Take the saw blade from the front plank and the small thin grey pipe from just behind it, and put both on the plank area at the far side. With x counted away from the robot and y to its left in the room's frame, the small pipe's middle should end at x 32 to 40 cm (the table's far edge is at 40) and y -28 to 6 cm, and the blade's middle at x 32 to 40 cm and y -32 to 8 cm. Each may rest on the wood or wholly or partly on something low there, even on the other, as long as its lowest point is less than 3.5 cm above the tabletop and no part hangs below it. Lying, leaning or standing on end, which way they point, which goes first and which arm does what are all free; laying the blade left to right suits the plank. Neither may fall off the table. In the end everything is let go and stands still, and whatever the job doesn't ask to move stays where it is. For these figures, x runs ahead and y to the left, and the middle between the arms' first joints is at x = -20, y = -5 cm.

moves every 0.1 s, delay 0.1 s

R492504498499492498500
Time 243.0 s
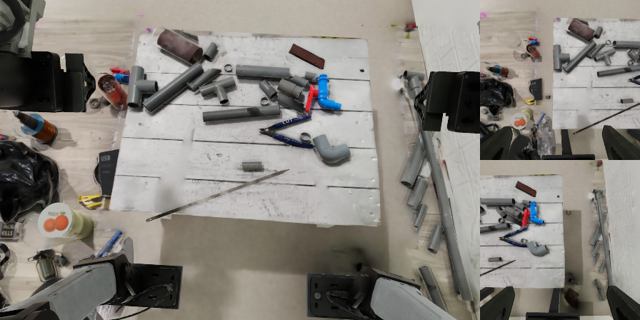C573 R575608301500590544600503494092 L440607311505588547600498495092

R483509497497484496500
R472514494497478494493
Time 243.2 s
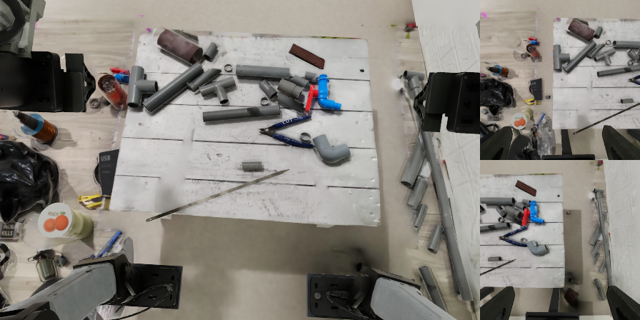C573 R574609301499590543600502496092 L440607311505588547600498495092

R464516492497475493493
R473509493500481494500
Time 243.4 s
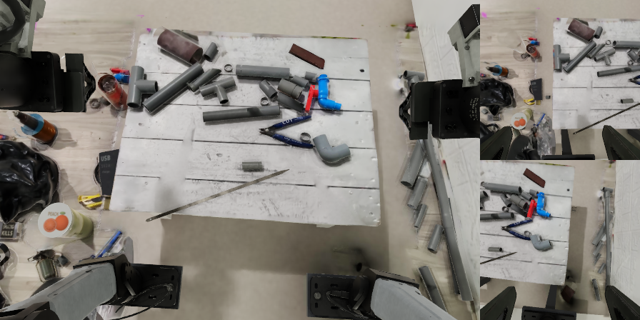C573 R568613300496592539600501508087 L440607311505588547600498495092

R474507493501483494500
R471510493501482494500
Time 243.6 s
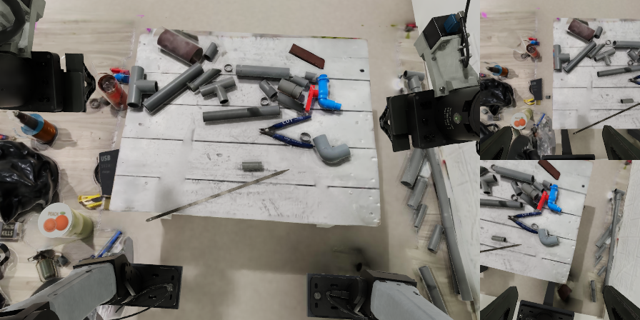C573 R563615299493593537598499519086 L440607311505588547600498495092

R472511493500483495500
R471512493500483495493
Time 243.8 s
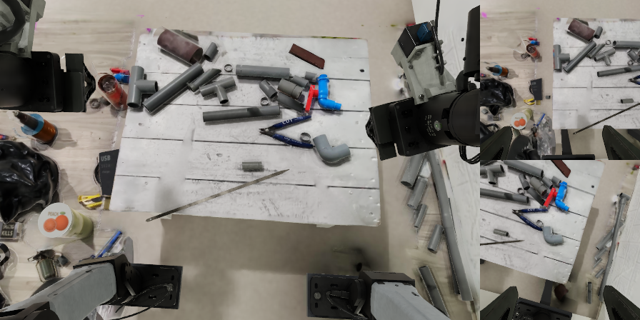C573 R558617298492593535596498528086 L440607311505588547600498495092

R469513493501482494493
R471511493501484495500
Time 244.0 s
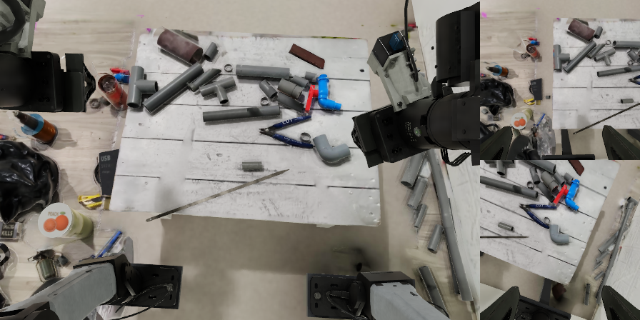C573 R553620297490594533593496537081 L440607311505588547600498495092

R471512493501484495500
R469513493500483495500
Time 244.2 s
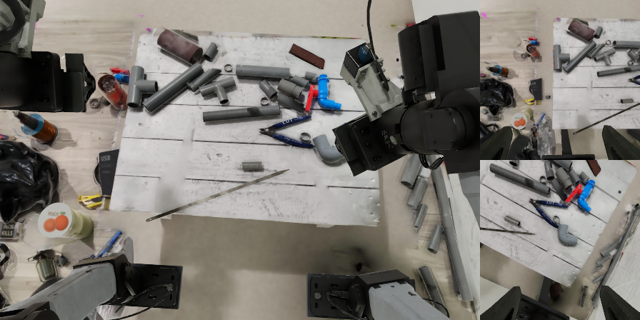C573 R547623296489595531589495546079 L440607311505588547600498495092

R472512493500484495500
R471512494500484495492
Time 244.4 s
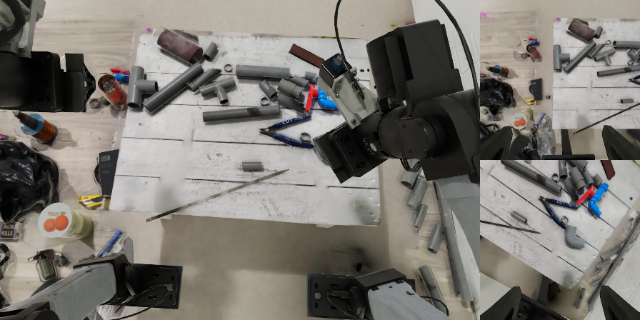C573 R542625294489595529584494554079 L440607311505588547600498495092

R469516495500483495493
R471516496499484495500
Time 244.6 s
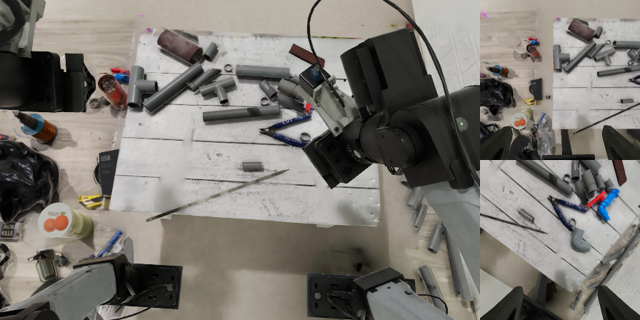C573 R537627293488595528578492562074 L440607311505588547600498495092

R471518495498484495500
R468518495498482495500
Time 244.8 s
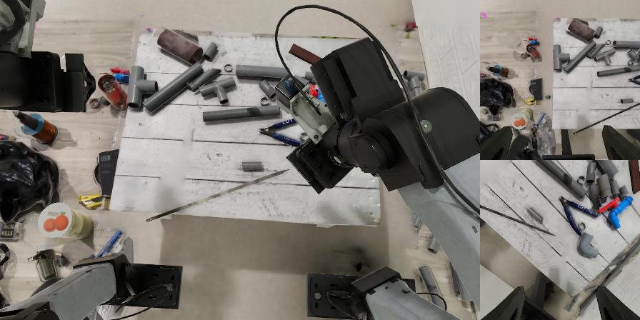C573 R532630292488596525572491568072 L440607311505588547600498495092

R471516495499483495500
R470517495499483495493
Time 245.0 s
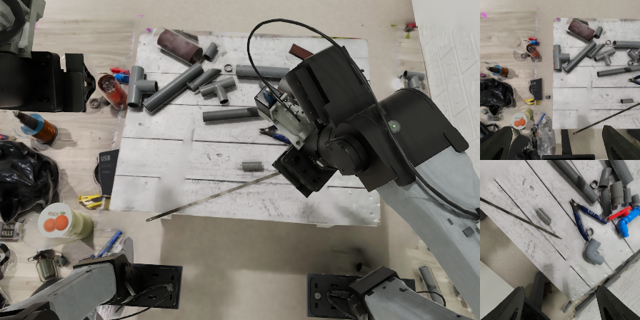C573 R526633291487597522566491575072 L440607311505588547600498495092

R467517494499482495493
R470516495499483495500
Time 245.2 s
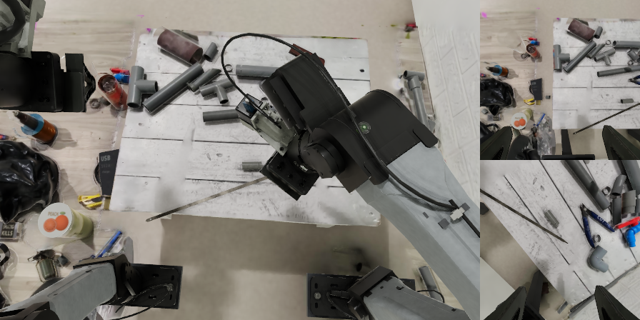C573 R521635290488597520559491580067 L440607311505588547600498495092

R469518494498482495500
R467517495499481495500
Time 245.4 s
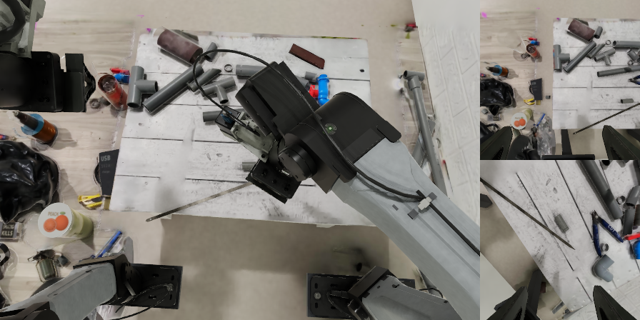C573 R516639289489598517551491586066 L440607311505588547600498495092

R469514495499483496500
R467513496499482496492
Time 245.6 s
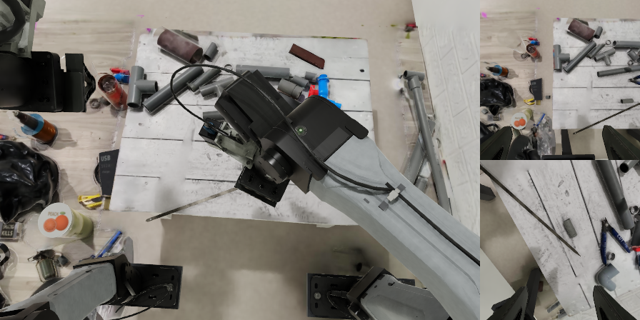C573 R511643287490599513542492590066 L440607311505588547600498495092

R463511498500481498492
R463508500501482499500
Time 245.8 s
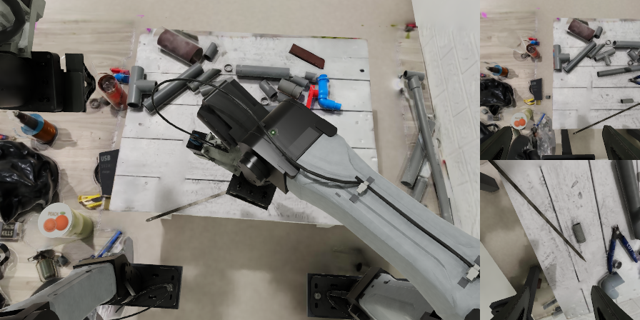C573 R507646286493599510534493594060 L440607311505588547600498495092

R463509499501481499500
R461510498500480499500
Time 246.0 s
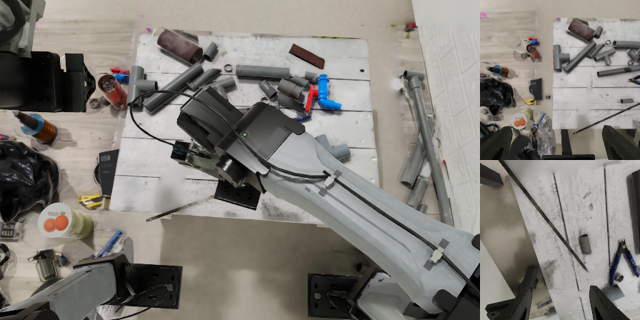C573 R502649285494600508526494596058 L440607311505588547600498495092

R463509498500481500500
R465515498500481499493
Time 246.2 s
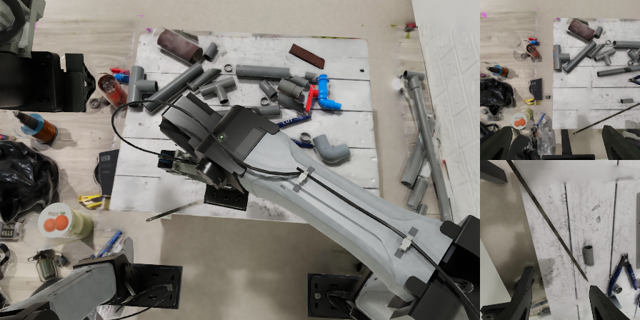C573 R497652284496600506517494598058 L440607311505588547600498495092

R465519498500480499493
R469518499500481499500
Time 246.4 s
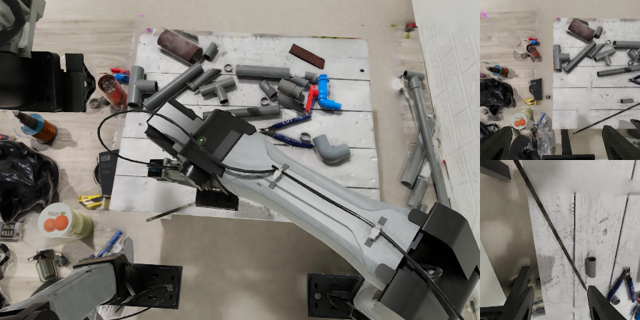C573 R493656284497600505508495600053 L440607311505588547600498495092

R475521498499481499500
R478519500499482500500
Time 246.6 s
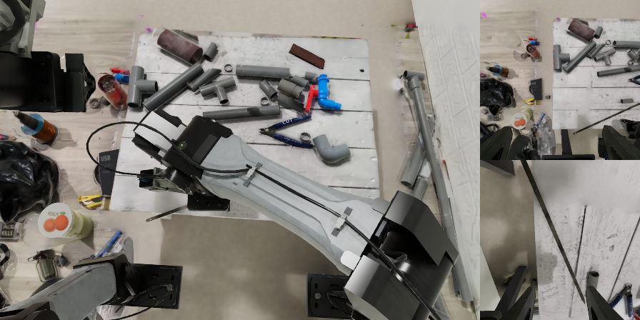C573 R489660283499600503499497600051 L440607311505588547600498495092

R479518500499483501500
R481516499499485501500
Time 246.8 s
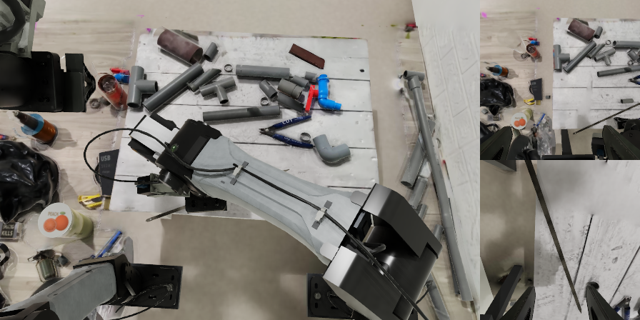C573 R487665283501600502492498600051 L440607311505588547600498495092

R484513499499486501493
R487511499499487501493
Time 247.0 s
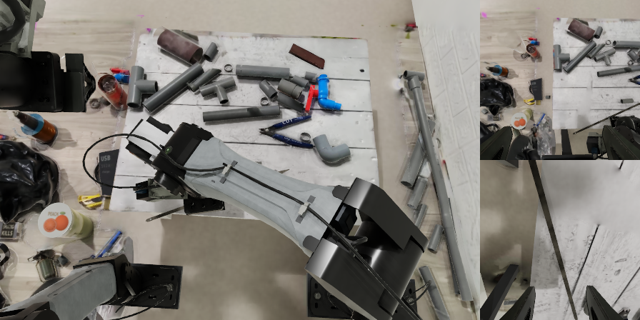C573 R486668283502600502485499599050 L440607311505588547600498495092

R488509499499488501500
R489507499499489501500
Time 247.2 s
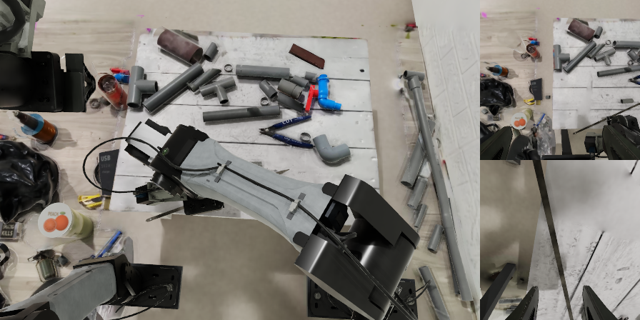C573 R485670283503600501481499598045 L440607311505588547600498495092

R490507499498489501500
R489507499498490502500
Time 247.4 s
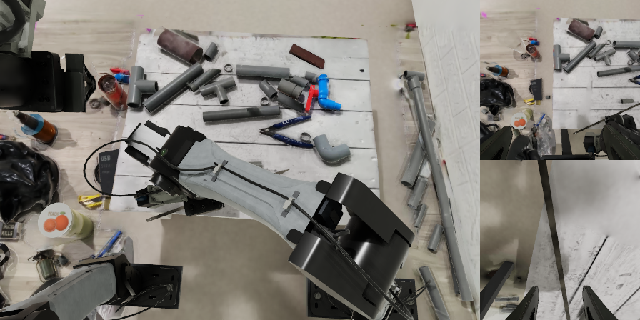C573 R485672283504600500477501597045 L440607311505588547600498495092

R489507500499490502500
R489505500499492502500
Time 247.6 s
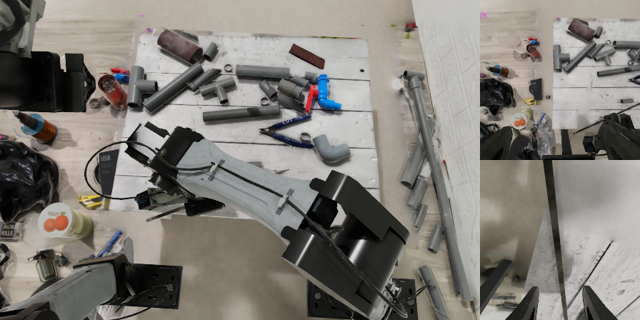C573 R485673283504600500473501596045 L440607311505588547600498495092

R491503499499494502500
R491501499499495502500
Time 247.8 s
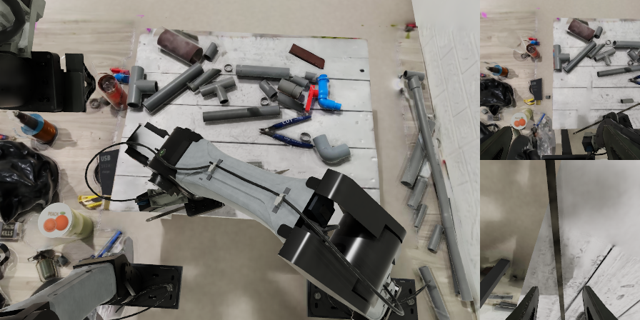C573 R485674283504600499471502596045 L440607311505588547600498495092

R491499499500496503500
R491499499500496502500
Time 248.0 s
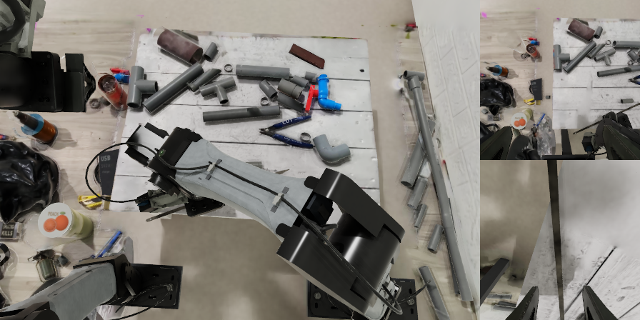C573 R485674283505600499470502595045 L440607311505588547600498495092

R491499499499497502500
R492499499499497502500
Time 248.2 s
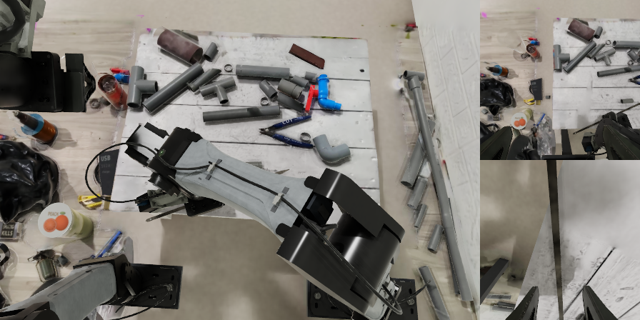C573 R485674283504600499469502595045 L440607311505588547600498495092

R492499499499497502500
R492499499499497502500
R491499499499498502500
R492498499500498502500
R491498499500498502500
R491498499500498502500
R491498499500498502500
R492498499500498502500
R492498499500498502500
R492498500500498502500
R493498501
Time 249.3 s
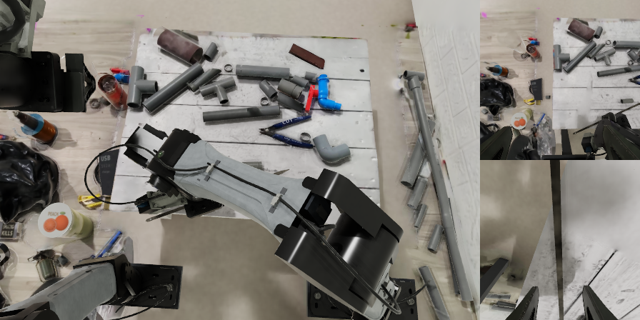C573 R484675283504600499468502595045 L440607311505588547600498495092

R493498501
R493498500
R493498500
R493498500
R493498501
R493498501
R494499500
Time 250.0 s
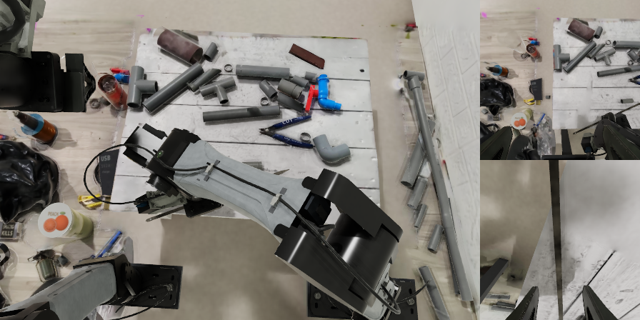C573 R484674283504600500468502595045 L440607311505588547600498495092

R495499500
R495499500
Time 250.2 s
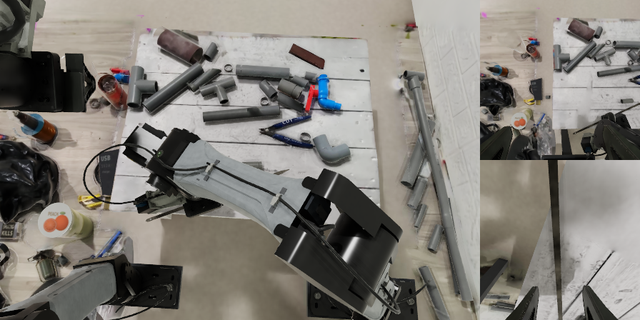C573 R484674283504600500468502595045 L440607311505588547600498495092

R496501498
R497504497
R498505496
R501508494499498501500
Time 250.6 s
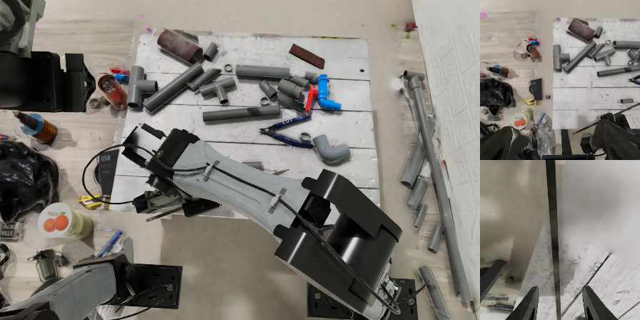C573 R483674283503600500468500595045 L440607311505588547600498495092

R504510491498498500500
R506510491498498499500
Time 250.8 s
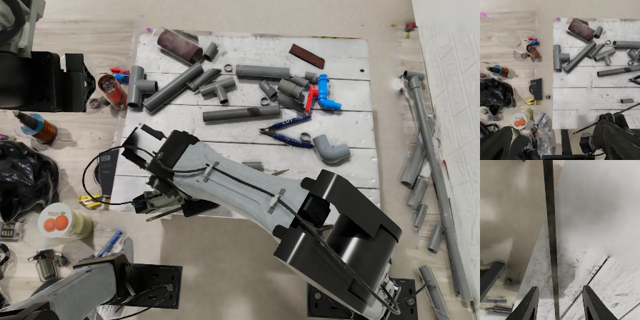C573 R483675283502600501467500595045 L440607311505588547600498495092

R505509492498498499495
R504509493499498500495
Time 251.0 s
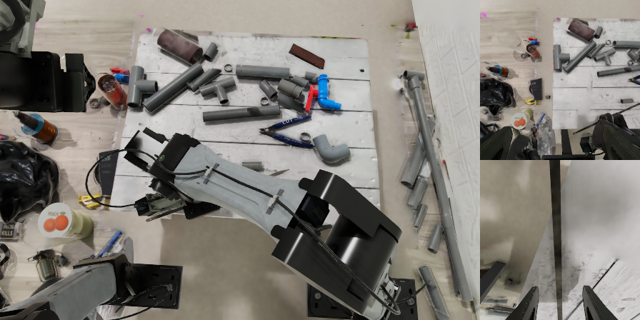C573 R483677282502600500467501594044 L440607311505588547600498495092

R504509493
R504510493
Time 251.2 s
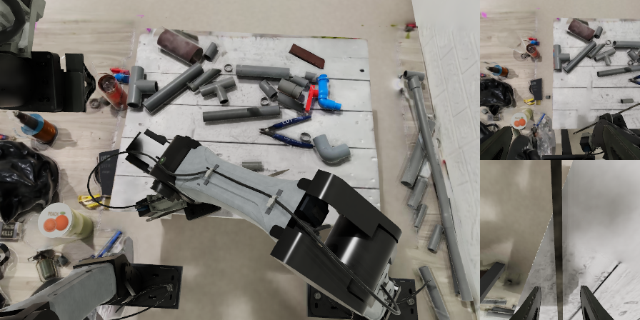C573 R483678282502600500467500594040 L440607311505588547600498495092

R503510494
R503510495
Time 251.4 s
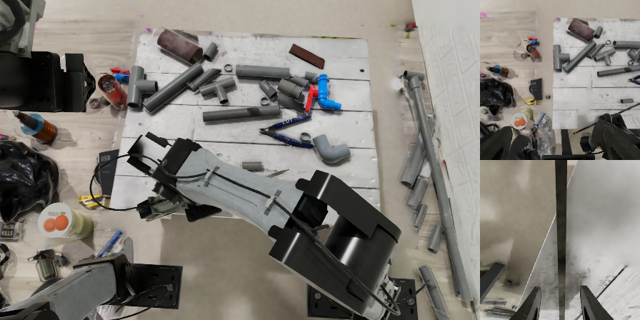C573 R483679282502600501467500594040 L440607311505588547600498495092

R504511495
R504513495498498498500
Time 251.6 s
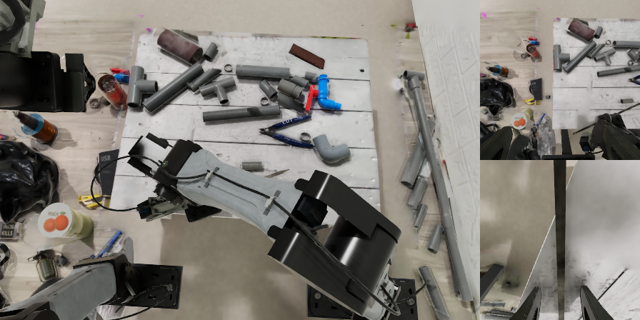C573 R483680282501600501467499594040 L440607311505588547600498495092

R500500500500500500500
hold
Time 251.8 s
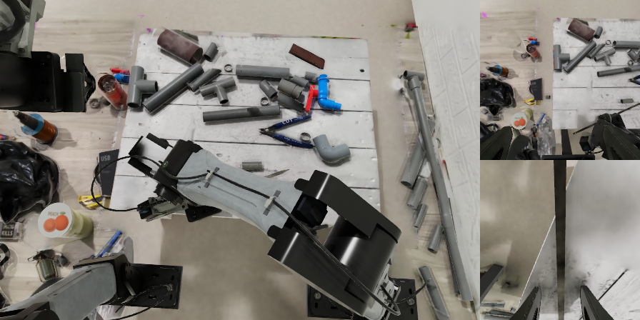C573 R483680282501600501466499594040 L440607311505588547600498495092

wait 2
R500499500500500500460
R500500500500500500460
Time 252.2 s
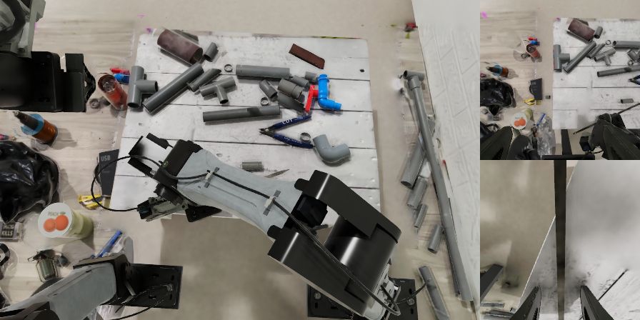C573 R483680282501600501466499594028 L440607311505588547600498495092

R500500500500500500485
R500500500500500500495
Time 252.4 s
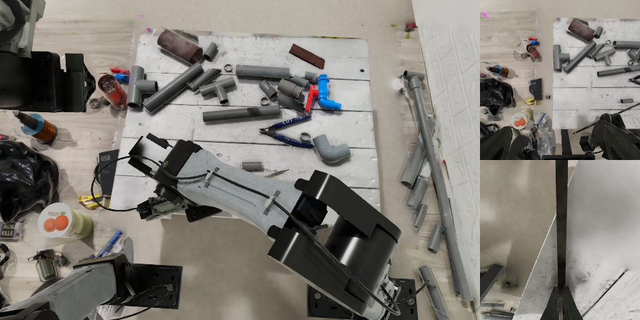C573 R483680282501600501466499594006 L440607311505588547600498495092

R500500500500500500495
R500500500500500500495
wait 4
R500490500
R500480499
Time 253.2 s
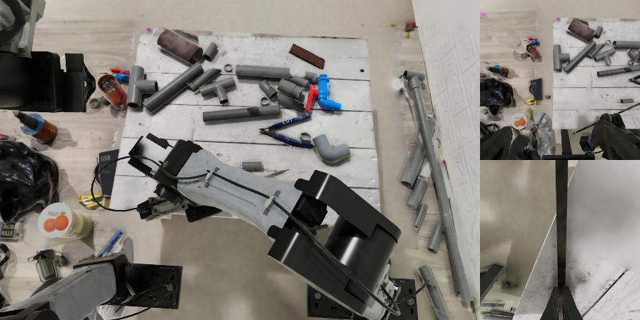C573 R483680282501600501466500594006 L440607311505588547600498495092

R499462501503502501495
R496447503507505503495
